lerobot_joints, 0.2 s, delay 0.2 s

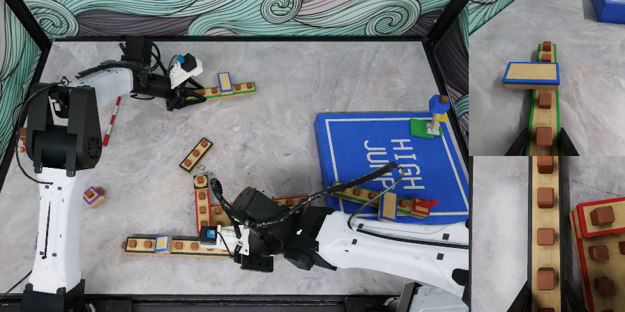R joints 61 93 40 -10 -14 -24, 132 7 26, 2 50 -87, 100 -4 0, 31. L joints -6 151 114 -27 55 58, 541 100 14, 16 -85 -49, -98 -19 1, 31. Camera -3 7 717, 45 0 -89, 0 -100 0
{"right_j1.pos": 61.1, "right_j2.pos": 92.7, "right_j3.pos": 39.8, "right_j4.pos": -10.4, "right_j5.pos": -14.0, "right_j6.pos": -23.8, "right_grip.pos": 33, "left_j1.pos": -5.8, "left_j2.pos": 151.2, "left_j3.pos": 114.5, "left_j4.pos": -26.5, "left_j5.pos": 55.2, "left_j6.pos": 58.0, "left_grip.pos": 33}

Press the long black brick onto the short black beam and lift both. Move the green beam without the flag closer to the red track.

{"right_j1.pos": 61.1, "right_j2.pos": 92.7, "right_j3.pos": 39.8, "right_j4.pos": -10.4, "right_j5.pos": -14.0, "right_j6.pos": -23.8, "right_grip.pos": 19, "left_j1.pos": -7.0, "left_j2.pos": 147.4, "left_j3.pos": 116.5, "left_j4.pos": -33.6, "left_j5.pos": 55.4, "left_j6.pos": 59.2, "left_grip.pos": 18}
